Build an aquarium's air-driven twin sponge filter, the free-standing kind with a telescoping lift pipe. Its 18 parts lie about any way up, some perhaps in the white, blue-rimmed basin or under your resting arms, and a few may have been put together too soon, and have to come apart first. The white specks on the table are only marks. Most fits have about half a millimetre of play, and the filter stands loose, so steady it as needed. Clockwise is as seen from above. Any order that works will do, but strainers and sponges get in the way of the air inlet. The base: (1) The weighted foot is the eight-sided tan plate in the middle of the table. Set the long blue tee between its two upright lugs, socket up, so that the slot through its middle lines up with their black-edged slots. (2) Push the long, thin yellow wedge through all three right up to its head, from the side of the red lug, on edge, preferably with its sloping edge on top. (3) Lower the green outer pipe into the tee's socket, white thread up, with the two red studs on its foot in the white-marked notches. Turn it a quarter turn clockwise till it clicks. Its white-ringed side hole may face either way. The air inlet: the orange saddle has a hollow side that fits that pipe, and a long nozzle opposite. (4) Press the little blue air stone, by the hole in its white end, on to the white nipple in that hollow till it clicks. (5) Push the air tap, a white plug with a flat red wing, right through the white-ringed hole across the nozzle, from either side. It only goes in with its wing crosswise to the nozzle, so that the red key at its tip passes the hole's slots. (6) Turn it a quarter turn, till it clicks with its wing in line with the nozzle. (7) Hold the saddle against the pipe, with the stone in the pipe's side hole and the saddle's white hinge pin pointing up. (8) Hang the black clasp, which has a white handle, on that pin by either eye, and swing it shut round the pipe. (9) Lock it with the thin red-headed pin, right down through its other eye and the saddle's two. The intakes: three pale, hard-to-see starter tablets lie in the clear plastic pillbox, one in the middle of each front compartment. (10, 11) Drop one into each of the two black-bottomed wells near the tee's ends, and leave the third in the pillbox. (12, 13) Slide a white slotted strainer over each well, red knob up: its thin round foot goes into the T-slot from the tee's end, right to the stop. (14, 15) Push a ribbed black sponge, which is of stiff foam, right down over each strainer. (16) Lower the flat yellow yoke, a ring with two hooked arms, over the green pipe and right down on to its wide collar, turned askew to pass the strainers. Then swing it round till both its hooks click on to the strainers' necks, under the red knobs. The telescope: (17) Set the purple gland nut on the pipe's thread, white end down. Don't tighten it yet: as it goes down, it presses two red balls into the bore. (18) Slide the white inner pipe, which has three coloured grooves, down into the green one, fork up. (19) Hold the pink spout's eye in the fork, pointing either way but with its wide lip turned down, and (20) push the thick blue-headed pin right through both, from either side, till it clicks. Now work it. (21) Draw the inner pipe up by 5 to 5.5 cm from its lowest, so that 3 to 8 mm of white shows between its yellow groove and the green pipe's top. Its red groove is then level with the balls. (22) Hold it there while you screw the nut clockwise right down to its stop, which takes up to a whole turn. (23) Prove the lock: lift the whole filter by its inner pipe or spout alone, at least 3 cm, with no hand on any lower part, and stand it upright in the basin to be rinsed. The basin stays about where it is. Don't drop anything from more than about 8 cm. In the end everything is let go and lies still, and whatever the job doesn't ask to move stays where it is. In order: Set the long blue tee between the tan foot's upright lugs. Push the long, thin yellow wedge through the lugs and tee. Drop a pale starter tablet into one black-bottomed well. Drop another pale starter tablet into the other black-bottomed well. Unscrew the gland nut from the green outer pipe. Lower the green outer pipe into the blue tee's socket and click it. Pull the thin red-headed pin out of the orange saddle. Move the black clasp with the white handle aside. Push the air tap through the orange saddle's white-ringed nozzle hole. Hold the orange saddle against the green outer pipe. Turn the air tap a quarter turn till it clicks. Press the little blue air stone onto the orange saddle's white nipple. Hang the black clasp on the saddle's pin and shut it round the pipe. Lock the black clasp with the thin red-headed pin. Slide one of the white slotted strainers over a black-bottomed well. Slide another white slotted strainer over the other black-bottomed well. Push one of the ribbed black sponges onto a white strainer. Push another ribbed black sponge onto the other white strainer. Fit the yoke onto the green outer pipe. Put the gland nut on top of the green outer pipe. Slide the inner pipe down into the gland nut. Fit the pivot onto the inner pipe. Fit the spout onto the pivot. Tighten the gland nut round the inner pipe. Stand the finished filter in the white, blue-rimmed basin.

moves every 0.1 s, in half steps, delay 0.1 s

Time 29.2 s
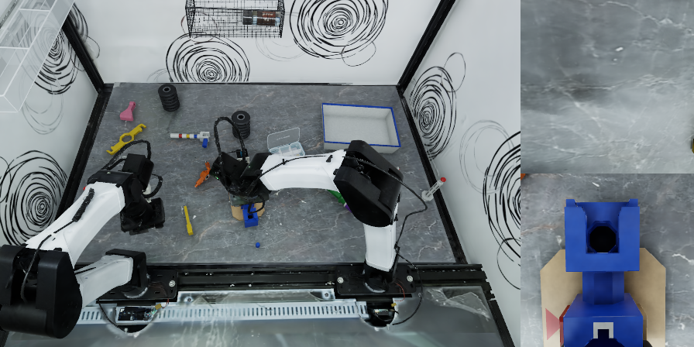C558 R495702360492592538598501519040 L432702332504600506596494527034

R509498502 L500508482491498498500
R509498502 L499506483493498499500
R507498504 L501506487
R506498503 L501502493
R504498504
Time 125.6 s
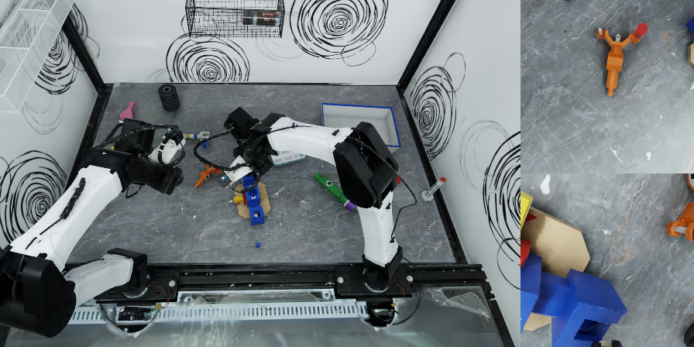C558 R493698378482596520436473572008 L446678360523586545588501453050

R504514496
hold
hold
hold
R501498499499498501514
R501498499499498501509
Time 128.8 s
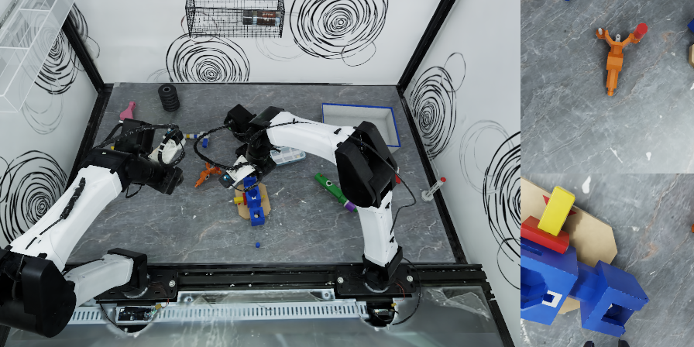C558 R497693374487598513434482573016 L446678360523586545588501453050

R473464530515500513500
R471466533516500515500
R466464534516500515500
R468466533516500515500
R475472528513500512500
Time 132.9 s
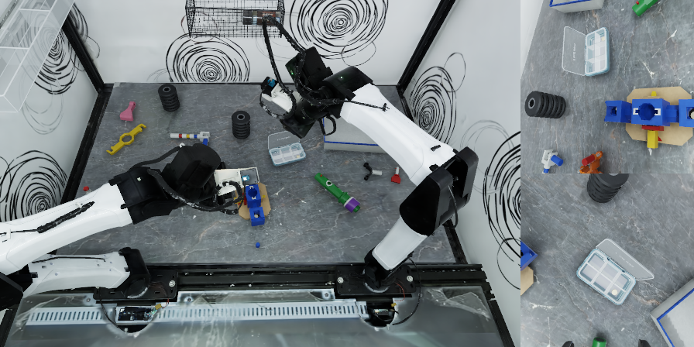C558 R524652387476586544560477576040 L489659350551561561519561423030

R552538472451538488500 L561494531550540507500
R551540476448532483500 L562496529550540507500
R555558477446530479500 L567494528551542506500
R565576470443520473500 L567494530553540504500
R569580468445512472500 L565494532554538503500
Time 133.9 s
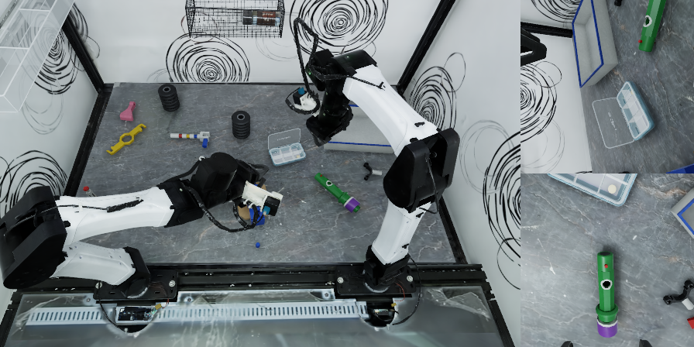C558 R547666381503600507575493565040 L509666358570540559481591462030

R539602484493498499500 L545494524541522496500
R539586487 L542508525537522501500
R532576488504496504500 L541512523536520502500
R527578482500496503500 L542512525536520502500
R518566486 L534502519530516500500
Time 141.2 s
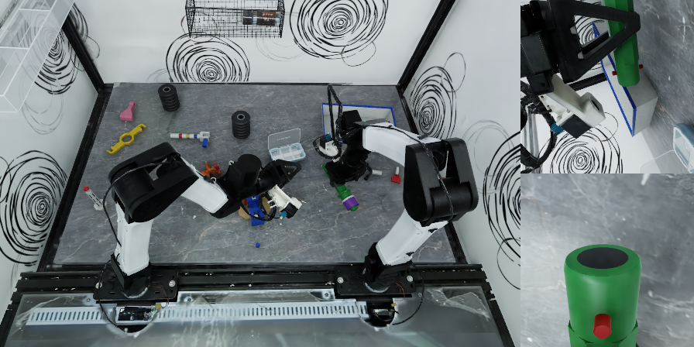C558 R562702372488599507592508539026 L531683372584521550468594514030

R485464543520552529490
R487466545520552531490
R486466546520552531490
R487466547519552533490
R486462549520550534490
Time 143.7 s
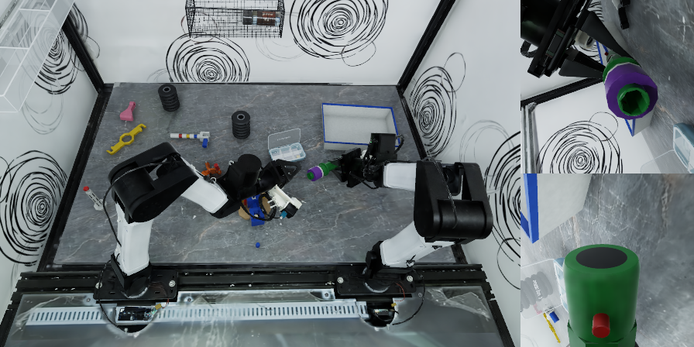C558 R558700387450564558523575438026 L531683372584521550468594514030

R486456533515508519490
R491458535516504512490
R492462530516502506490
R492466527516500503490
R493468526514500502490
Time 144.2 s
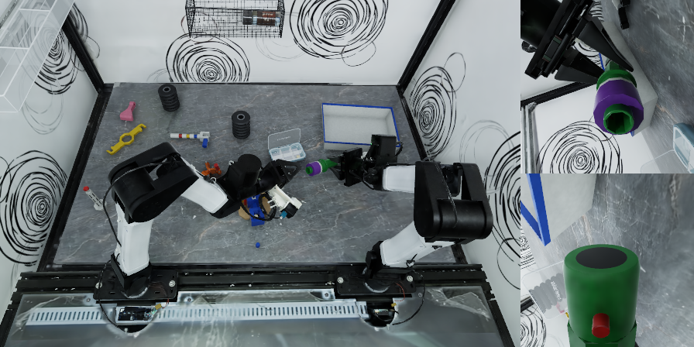C558 R558698388448560561514577437026 L531683372584521550468594514030

R496470523514500502490
R495474520511500502490
R495480514507498501490
R496484510
R496490507
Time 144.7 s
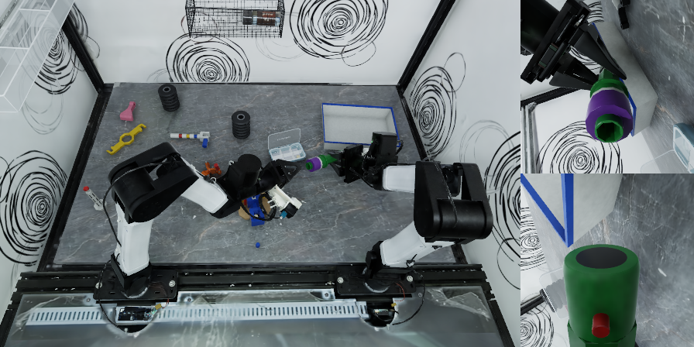C558 R558695391448556565513580441026 L531683372584521550468594514030

R499496501
hold
hold
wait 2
L523506510501502501500
L542508522
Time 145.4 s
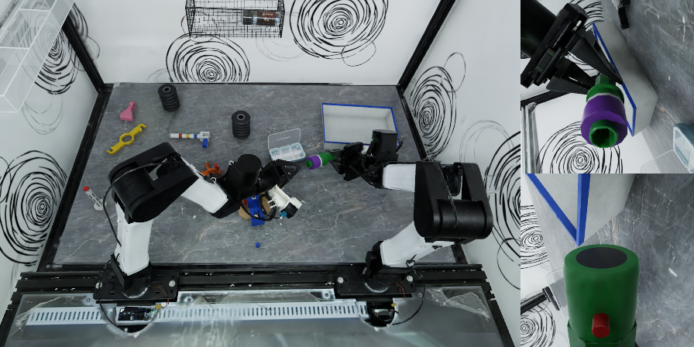C558 R557694391447556564513580442026 L531683373584521550468594514030

L547510523503504503500
L541514518502504504500
L532516512502504507500
L532516510500504506500
L529514507500504506500
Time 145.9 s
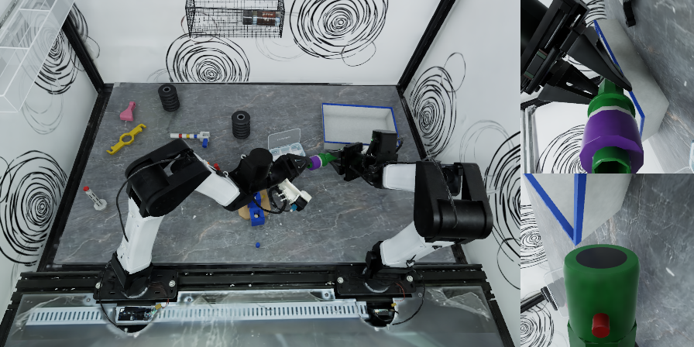C558 R558695391448556565514580441026 L539684379584520550468594515030

R496498499 L524512506502504504500
R488498495 L523512504
R483496492500494506490 L523510502
R478496491500492506490 L526510501
R477496490500490508490 L527508503
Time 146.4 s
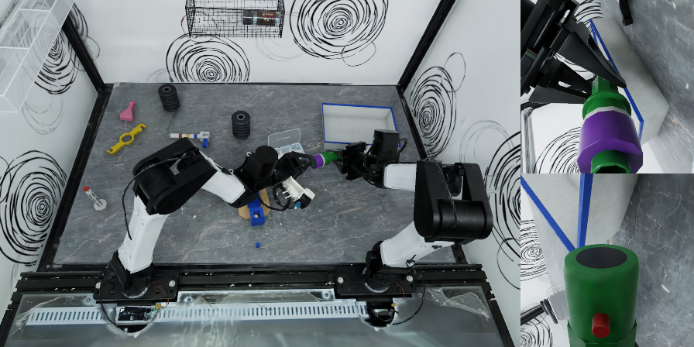C558 R561695393453558567514580441026 L541685381583521551467593515030

R474496487499488510490 L525508499
R468496485498486511490 L521506495500506503500
R465496482498484511490 L518504492499506501500
R462496482498484511490 L516504491499506501500
R462496482496484513490 L516504491
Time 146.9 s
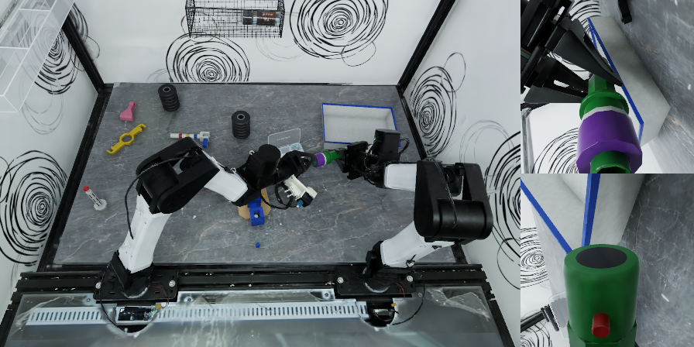C558 R562695393456558569514580442026 L542686383583522551466593515030

R462496482496484513490 L516504491
R462496482498484514490 L516504491
R462496482498484514490 L516504491
R462496482496484513490 L515504489
R461496481496484513490 L515504489
R461496481496484513490 L515504489
R461496481496484513490 L515504489
R461496481496484513490 L515504489500506500500
R461496481496484513490 L515504489
R462496482496484513490 L515504489500506500495
R461496481496484513490 L515504489500506500495
R461496481496484513490 L516502488500506500500
R461496481496484513490 L518500489501506499500
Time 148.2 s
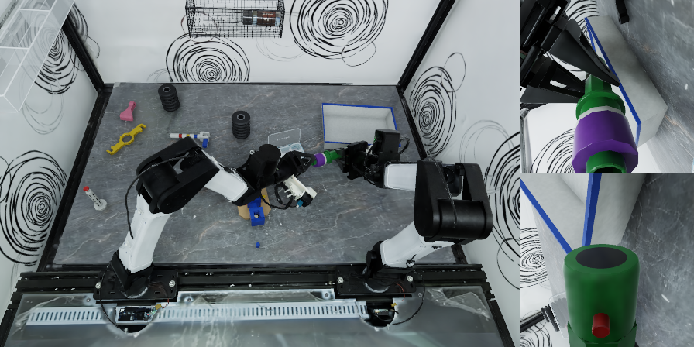C558 R562695393456558569514580442026 L542686383583522551466593515026

R461496481496484513490 L518500489501506499500
R462496482496484513490 L518500489501506499500
R461496481496484513490 L518500489501506499500
R461496481496484513490 L518500489501506499500
R461496481496484513490 L518500489501506499500
R461496481496484513490 L518500489501506499500
R462496482496484513490 L518500489501506499500
R461496481496484513490 L518500489501506499500
R461496481496484513490 L518500489501506499500
R462496482496484513490 L518500489501506499500
R462496482496484513490 L518500489501506499500
R461496481496484513490 L518500489501506499500
R461496481496484513490 L518500489501506499500
R461496481496484513490 L518500489501506499500
R461496481496484513490 L518500489501506499500
R461496481496484513490 L506498481501506499500
R461496481496484513490 L496494475501506499500
R461496481496484513490 L489494471501506499500
R464496481496484513490 L490494472500506500500
R471494485499486513490 L490490472500506500500
R478494488499490510490 L490490475500506500500
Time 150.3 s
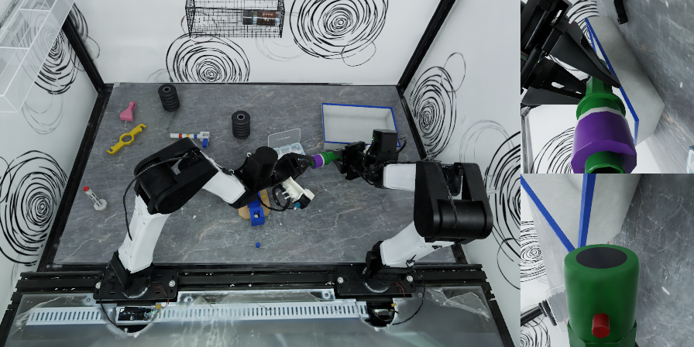C558 R560695393453558567515580442026 L540686381583522552466593515026

R481496488499490510490 L487490475500506500500
R504500498 L486488474500506500500
R508502500 L486490474500506503500
R511504502500506497490 L486494474500506503500
R517506505500508494490 L489496479500504503530
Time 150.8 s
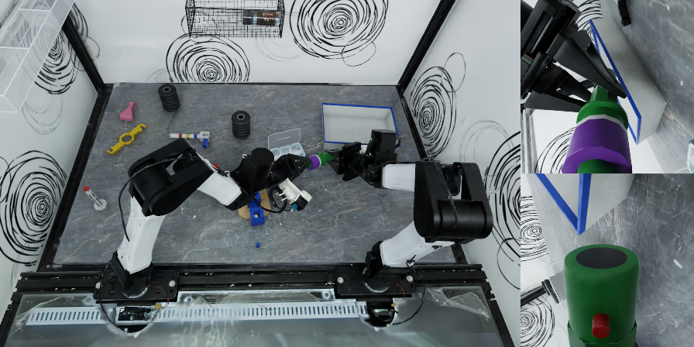C558 R555694390444554562514581442026 L538685379584521550467593516026

R520506507501510493490 L492498482500504503530
R522506512502510491490 L496494483501504501516
R525508511501512490490 L499490486
R522508512501512490490 L499488486
R518506510502510491490 L498488487
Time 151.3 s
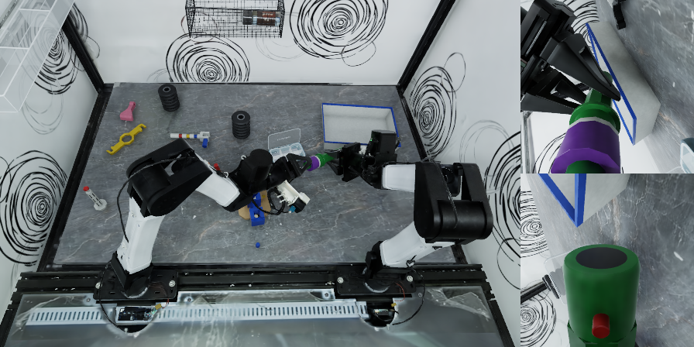C558 R555694390444554562513580442026 L537686378584523550466593515055

R515504508501506493490 L499486489
R509502505 L501484493
R504500504 L501490496
L501498496
L500504497
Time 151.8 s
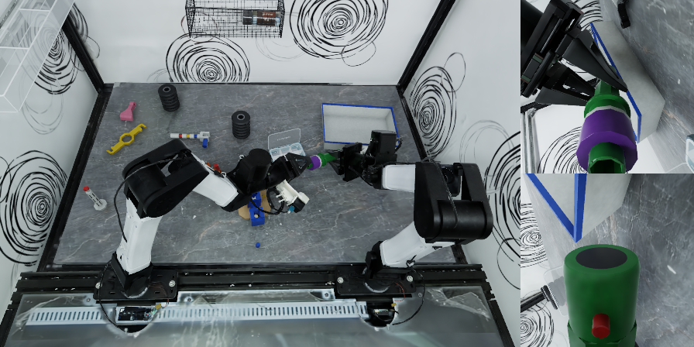C558 R557695391447556564514580442026 L537684377584522550466593517055

hold
hold
hold
hold
hold
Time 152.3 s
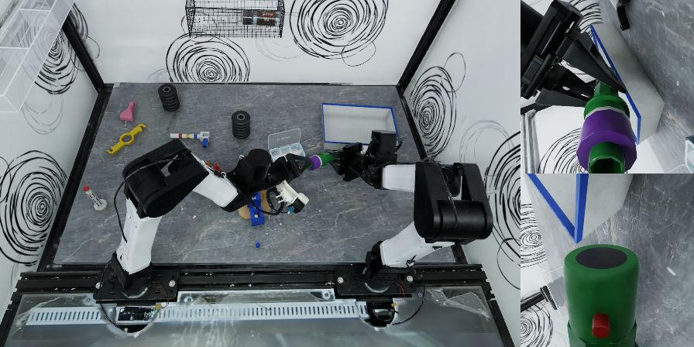C558 R557695391448556564515580442026 L537684377584522549466593517055

L512504505
L522508509
L529510513500498500500
L532516515
L528526514
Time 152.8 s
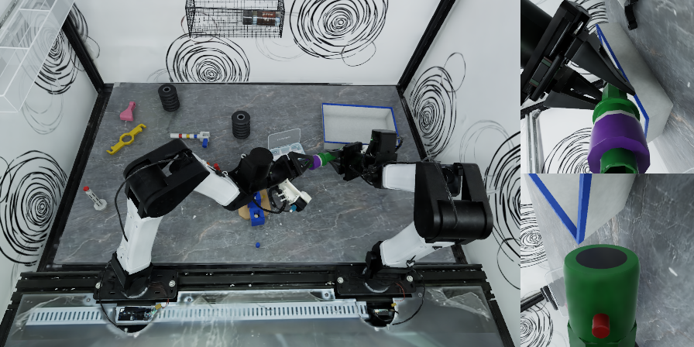C558 R557694391448556564515580442026 L540682377585519549468593519055

L521532516497494503500
L519528517497494503500
L519526517497494503500
R496502499 L521524519
R494502497 L515524516497496503500
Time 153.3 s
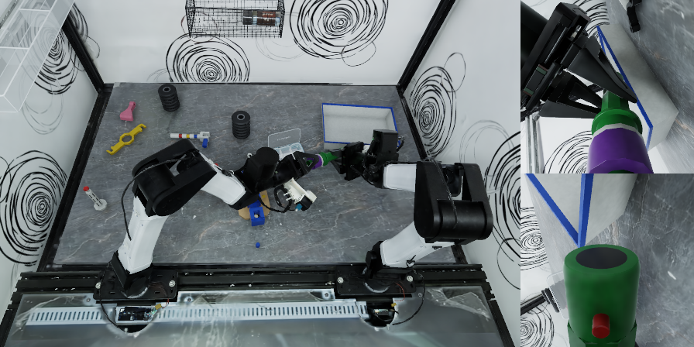C558 R558694392449556565514580442026 L543684379585520549468593518055

R491502495 L513524512
R490502493 L510524509
R488502492 L510522509
R490502493 L510522509
R490502493 L510522509
R488500492499496504490 L507520507
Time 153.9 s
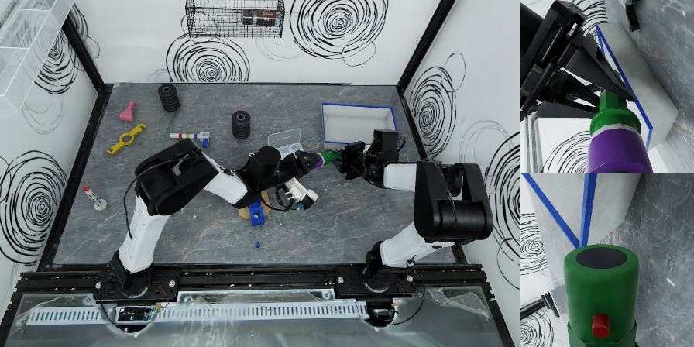C558 R560695392452557567515580442026 L544685380584520550467593518055

R484498491499494507490 L504516504
R482498490499492507490 L503514503
R482498490499492507490 L503514503
R482498490499494507490 L503516503
R484500488498494509490 L501514501
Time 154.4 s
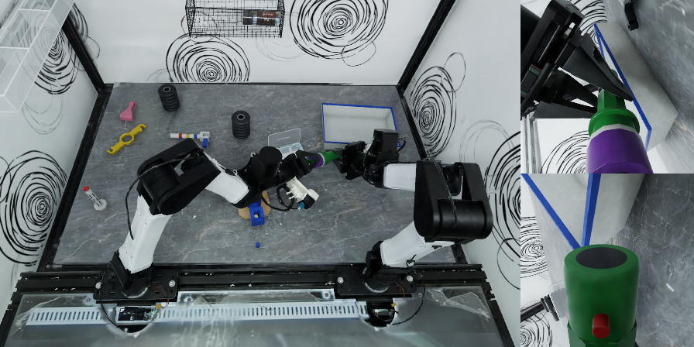C558 R560694393452557567515581443026 L544685381584520550467593518055

R482500487496494507490 L501516501
R482500487496492507490 L503516500
R482500487496492507490 L503516500
R482500487496492507490 L503516500
R482500487496492507490 L501516501
R482500487496494507490 L503516500
R482500487496494507490 L503516500496498502471
R482500487496494507490 L503514500496498502471
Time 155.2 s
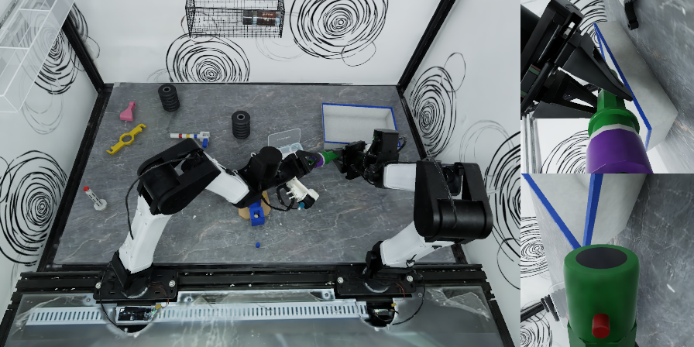C558 R560694393452556567515581443026 L544686381583521551466592517042

R482500487496492507490 L504506498499502499484
R481500485496492510490 L505500497
R481500485496492510490 L505500497
R479498487496492510490 L505500497
R479500487496492510490 L505500497499502499506
R481500485496492510490 L505500497
R481498485496492510490 L505500497
R479498487496492510490 L505500497
R481500485496492510490 L505500497
R479498487496492510490 L505500497
R481500485496492510490 L505500497
R481500485496492510490 L505500497
R479500487496492510490 L505500497
R479498487496492510490 L505500497
R479498487496492510490 L505500497
R479498487496492510490 L505500497
R479500487496492510490 L505500497
R481500485496492510490 L501500493499502499514
R481498485496492510490 L494498489499502499514
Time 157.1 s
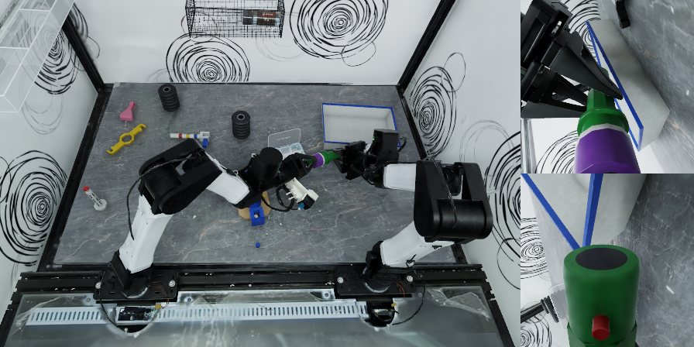C558 R560695393453557567515581443026 L544687381583521552466592517032

R479500487496492510490 L488498486499502499515
R481500485498492509490 L481500483497502500506
R482498487496492507490 L481502485496502502524
R496500496 L485494489497502500521
R533506517501516490490 L491484492500502497511
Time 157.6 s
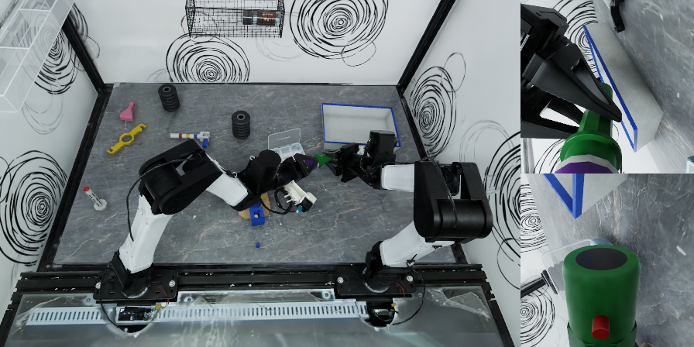C558 R551693388438552559514581443026 L542689380583523551465592516069

R544508523503522484490 L493480493
R542508522503520484490 L493482493
R538508521503520484490 L494478495
R531506517502516486490 L500478500
R522504514504512487490 L507486504
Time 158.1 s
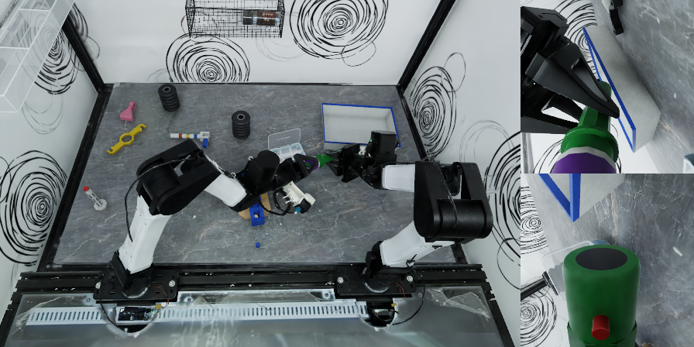C558 R554694389442554561513580442026 L542687379584522550466592517069

R516502512502508491490 L510498507
R512500508503506494490 L513502509
R507498507 L516502512
R502496504 L519506515
R500496503 L513514512
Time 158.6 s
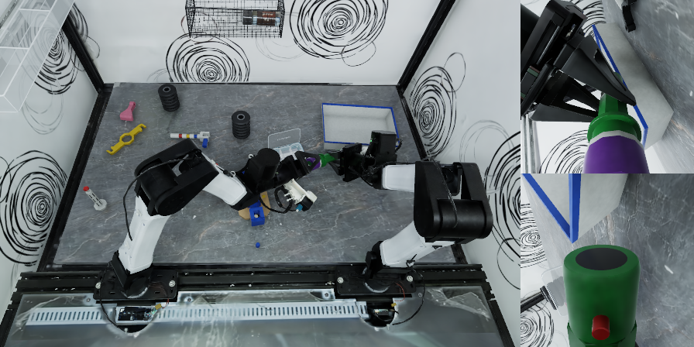C558 R557695391447556564514580441026 L543684380584519550468593518069

R499496501 L509522508
R499496501 L507528507
R499496501 L507528507
R497496500 L506528505
R497496500 L506526505
R497496500 L504524504
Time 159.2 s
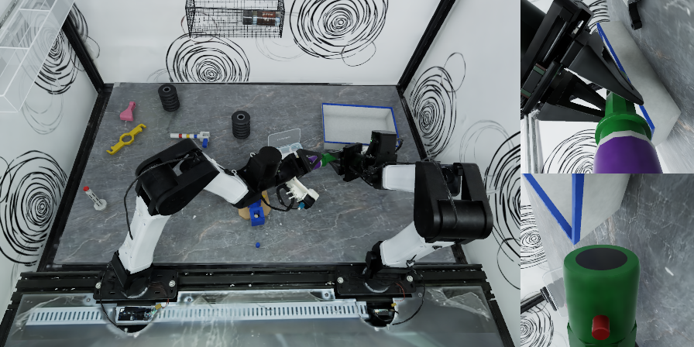C558 R557695391448556564514580442026 L544685380584520550468593518069

R497498500 L502518504
L500508503
hold
hold
hold
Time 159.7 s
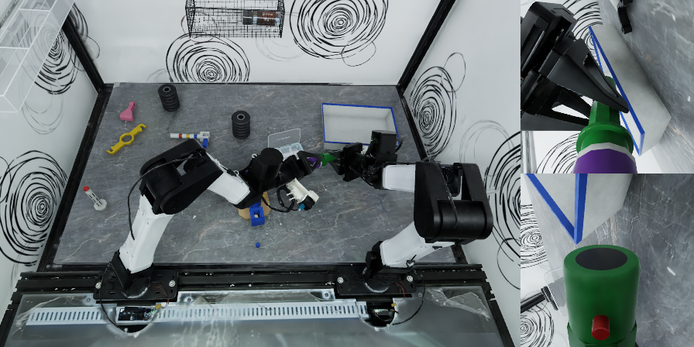C558 R557694391447555564514580442026 L544687380584521550467593517069

hold
L500500500500498500460
L500500500500500500460
L499500501500498500475
L500496500500500500488
L500496500500500500488
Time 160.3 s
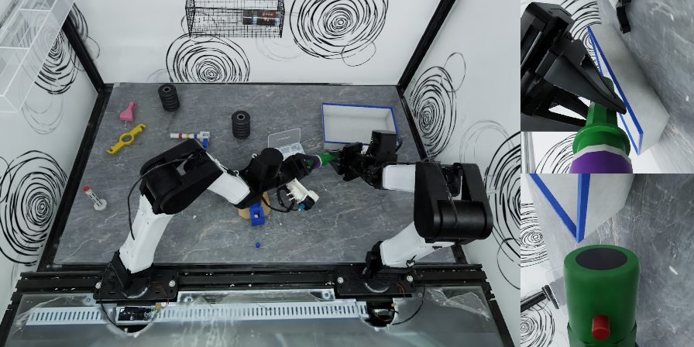C558 R557694391447555564514581442026 L544687381584522550466593516038

L500498500500500500488
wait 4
L499496499490498493490
L497496497479494487490
L497496497459490474490
L497498497441486464490
L497496497419480449490
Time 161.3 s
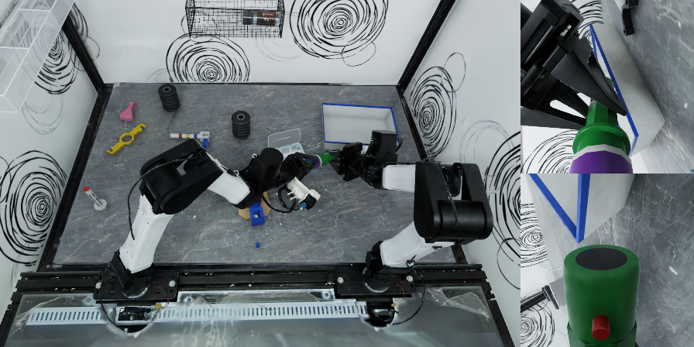C558 R557694391447555565514581442026 L544687381584521550475597501038

L497498497402476439490
L497496497389472432490
L497496497384472428490
L497498497380470427490
L497498497378470426490
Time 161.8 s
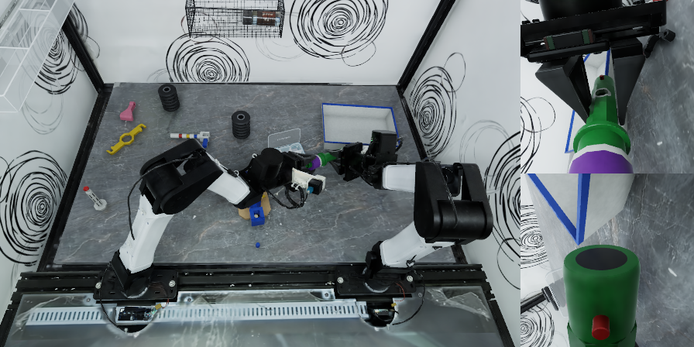C558 R557694391448555565514580442026 L544687381583521551511585448038

L497498497378470426490
L497498497378470426490
L496498499377470425490
L497498497377470425490
L496498499377470425490
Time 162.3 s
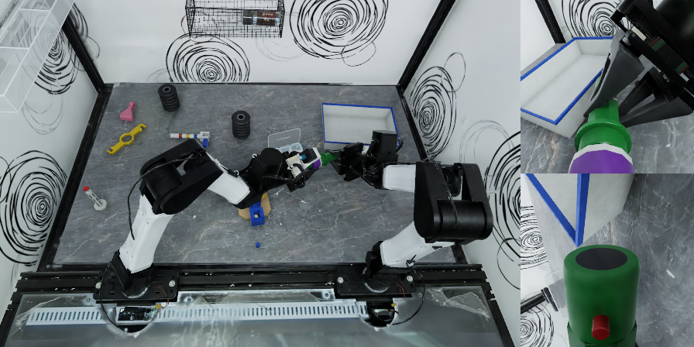C558 R558695391448556565514580442026 L544688381583521551551509414038

L497498497377470425490
L497498497377470425490
R497498500 L497498497377470425490
R494498500 L497498497377470425490
R494498500 L497498497377470425490
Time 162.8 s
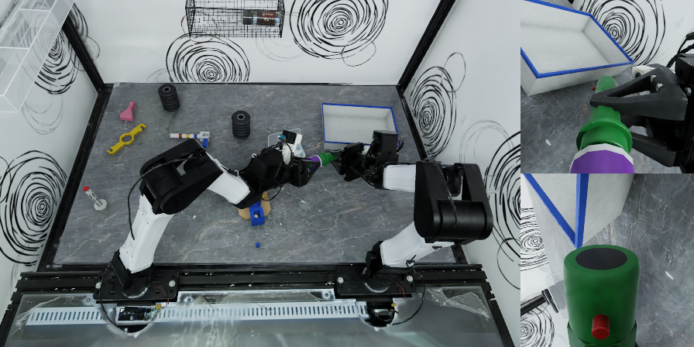C558 R558695391449556565514580442026 L544688381583522552551431448038

R494498500 L497498497378470426490
R493498499 L497496497378470426490
R493498499 L498498496386472430490
R493498499 L498496496393474434490
R493498499 L500496494411478444490
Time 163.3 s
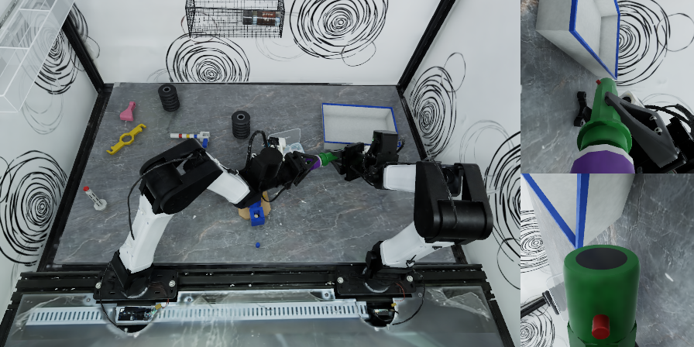C558 R558695391449556566513580442026 L544688381583523551520403511038

R491498498 L500496494427482456490
R491498498 L495496493453488471490
R491498498 L492494490472494483490
R491498498 L489492488487498491490
R491498498 L484492485494498495490
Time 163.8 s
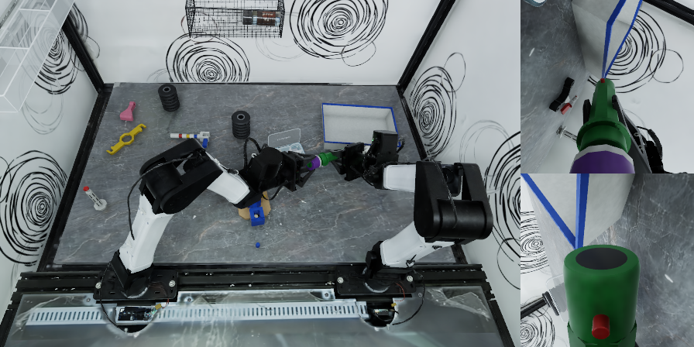C558 R558695391449556565513580442026 L543688381583523551496412547038

R494498497 L485490487
L489492488
R504498501 L494492492
R504500501 L494494492
R504498501 L494494492
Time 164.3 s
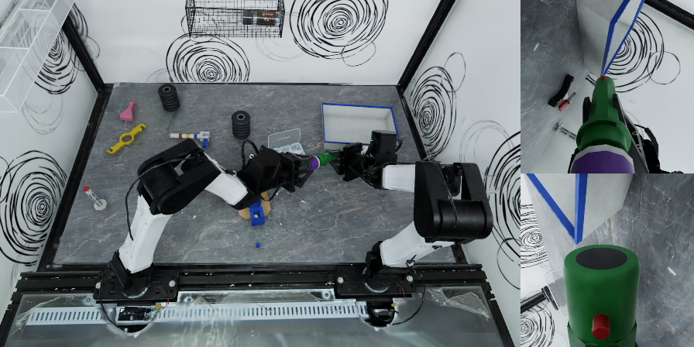C558 R557695391447555564514580442026 L542688380583523551494413548038

R504500501 L494494492
R506500503 L495496493
R510502504 L497498495
R512502505501504496490
R512502505501504496490
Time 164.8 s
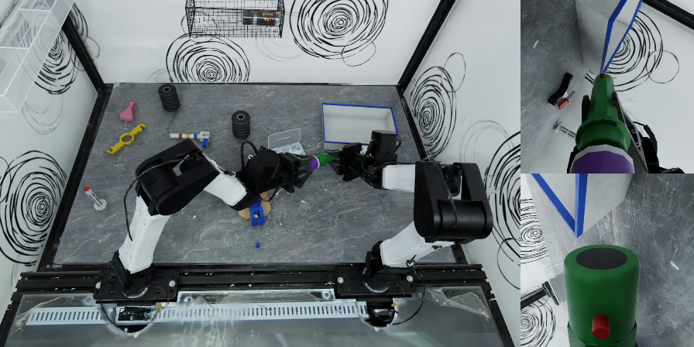C558 R556694390445555563513580442026 L542687379583523552494413548038

R512502505501506496490
R510502507501506496490
R509502505501504496490
R509502505501504496490 L504500504
R509502505501504496490 L510502507
R509500505 L510500507500502500518
